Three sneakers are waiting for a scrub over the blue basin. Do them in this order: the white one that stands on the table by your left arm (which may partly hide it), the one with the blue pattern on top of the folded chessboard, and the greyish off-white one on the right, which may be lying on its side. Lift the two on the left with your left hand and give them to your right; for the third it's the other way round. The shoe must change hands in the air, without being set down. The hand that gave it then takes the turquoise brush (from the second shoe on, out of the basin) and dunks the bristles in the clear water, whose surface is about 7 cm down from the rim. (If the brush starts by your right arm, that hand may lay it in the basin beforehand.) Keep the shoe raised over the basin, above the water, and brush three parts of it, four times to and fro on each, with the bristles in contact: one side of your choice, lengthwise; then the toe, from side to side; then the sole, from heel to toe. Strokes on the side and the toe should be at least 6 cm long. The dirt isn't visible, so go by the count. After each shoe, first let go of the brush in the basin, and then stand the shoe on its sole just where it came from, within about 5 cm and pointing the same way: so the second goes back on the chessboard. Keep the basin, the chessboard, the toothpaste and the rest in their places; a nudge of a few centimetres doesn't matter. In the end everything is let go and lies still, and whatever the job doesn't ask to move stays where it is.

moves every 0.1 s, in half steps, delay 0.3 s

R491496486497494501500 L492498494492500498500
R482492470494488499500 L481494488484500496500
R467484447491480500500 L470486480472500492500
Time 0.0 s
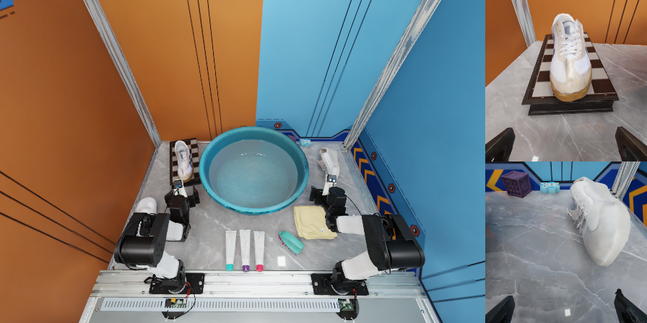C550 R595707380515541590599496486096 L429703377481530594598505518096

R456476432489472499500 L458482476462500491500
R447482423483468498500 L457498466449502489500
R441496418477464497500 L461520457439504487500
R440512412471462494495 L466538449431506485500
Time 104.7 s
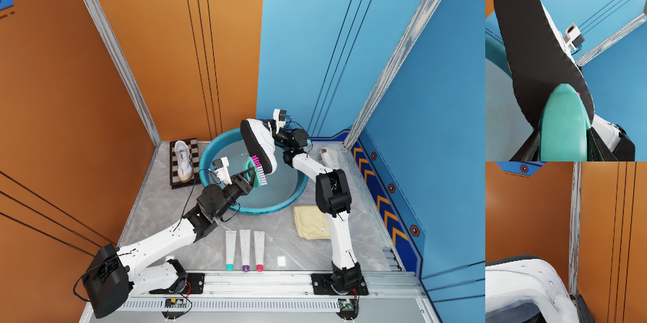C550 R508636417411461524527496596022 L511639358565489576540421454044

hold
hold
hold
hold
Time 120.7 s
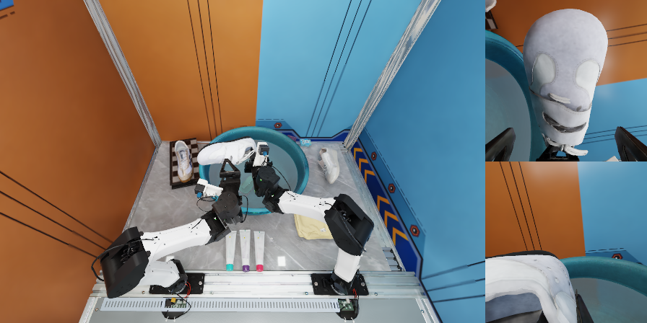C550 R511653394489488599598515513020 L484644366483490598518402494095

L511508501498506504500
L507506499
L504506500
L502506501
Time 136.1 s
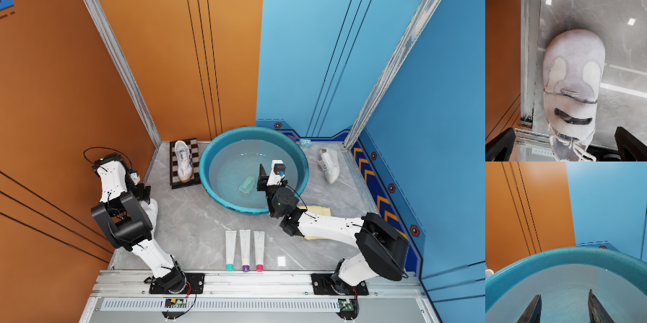C550 R523654374488489599598515513045 L390690348497600496598504522095

L550472603561500509500
L548472608562498510500
L546470612562496510500
L544472611563496508500
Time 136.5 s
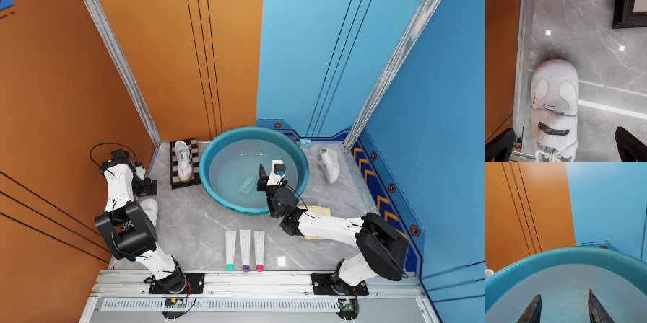C550 R523654374488489599598515513045 L398689358493598518598503519095

L543468612563496508500
L541464612565496509500
L542460614565496509500
L540456613566496512500
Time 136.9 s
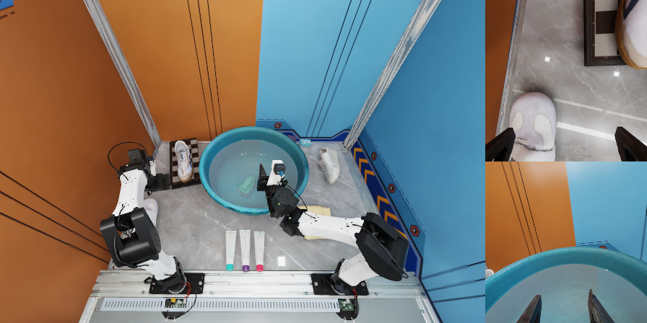C550 R523654374488489599598515513045 L406691371489592539598503520095

L538452614566494512500
L537452611566494512500
L520450587554494510500
L514456582550494508500
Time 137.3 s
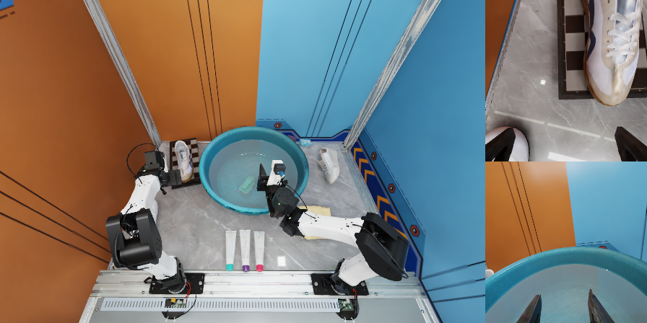C550 R523654374488489599598515513045 L415693384488581558598501519095

L512464576546494508500
L517472572542494506500
L515472557533496506500
L514466552533496506500
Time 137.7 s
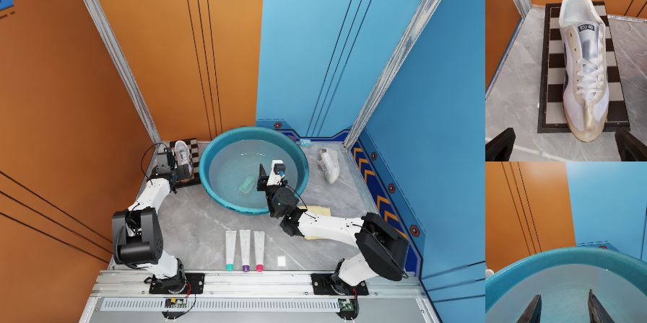C550 R523654374488489599598515513045 L419691395484567572598501520095

L510464546531496505500
L509470543529496504500
L512476538525498504500
L509476534523498503500
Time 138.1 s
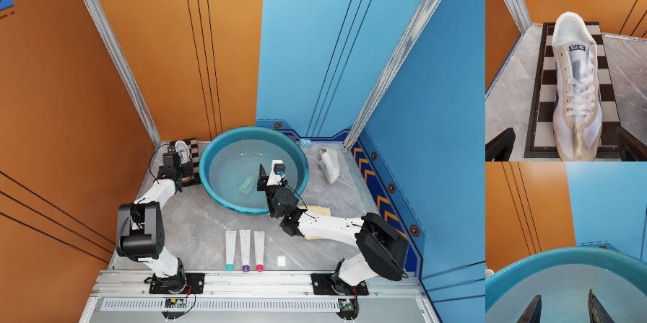C550 R523654374488489599598515513045 L422691401482559579598501521095

L508474533523498503500
L509476531521498502500
L509478530521498502500
L508478524517498502500
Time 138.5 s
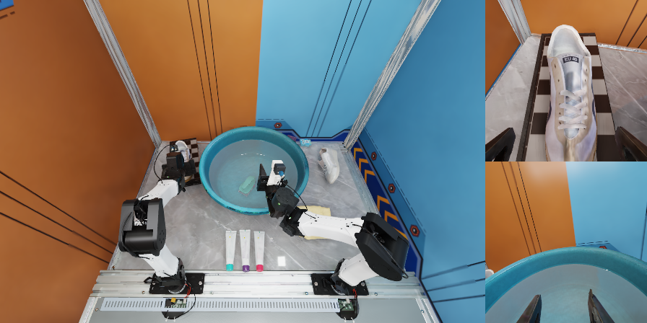C550 R523654374488489599598515513045 L424691404481554582598501522095

L506478519515498501500
L503476515513498500500
L502476514513500500500
L502478514512500502500
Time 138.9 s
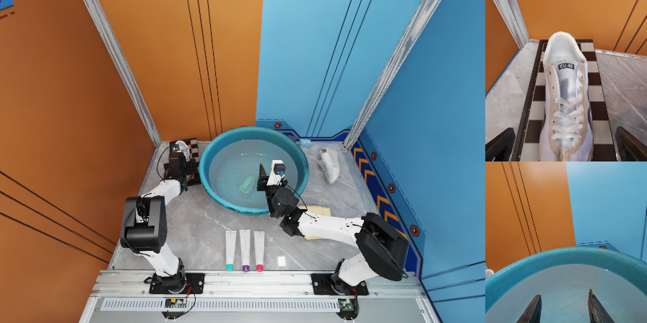C550 R523654374488489599598515513045 L425691406481552584598501522095

L503478513512500502500
L503482511511500501500
L503490508506500501500
L501496503
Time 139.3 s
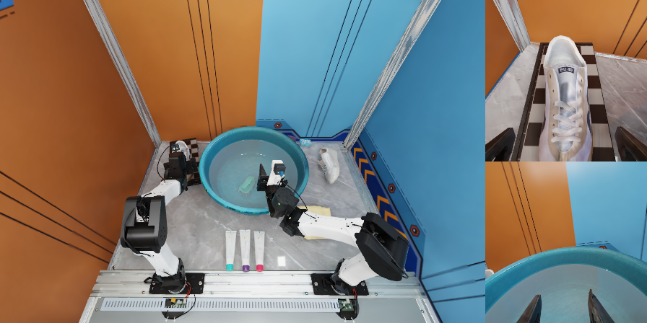C550 R523654374488489599598515513045 L425689408480549585597500522095

hold
hold
hold
L499516506
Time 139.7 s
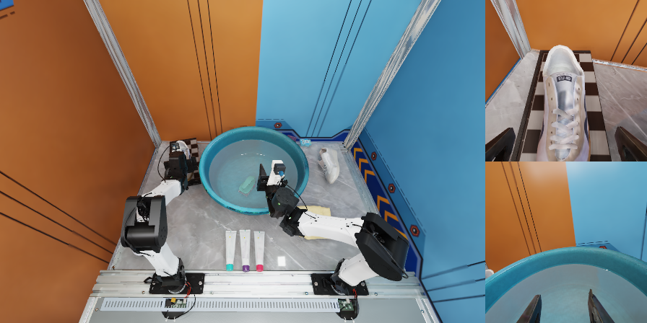C550 R523654374488489599598515513045 L425688409480546587597500522095

L495530513
L493546521
L491552527
L492548529
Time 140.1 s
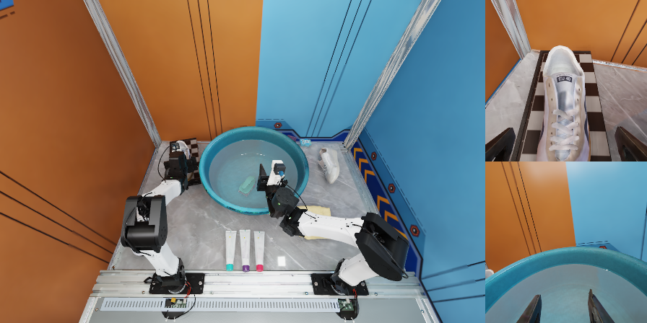C550 R523654374488489599598515513045 L425689409480546587597500522095

L492540532
L491532534507502499500
L491526536509502500500
L491514534509502500500
